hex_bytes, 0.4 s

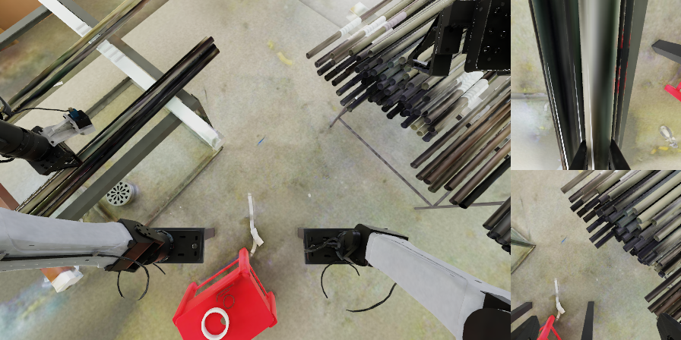R 261 238 210, -1 89 46, 100 1 0, 95. L -466 499 143, -1 100 -1, 76 0 -65, 17. Camera 539, -1 97 23, 100 1 0

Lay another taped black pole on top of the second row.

800800800800800800000803800801800800800FFF
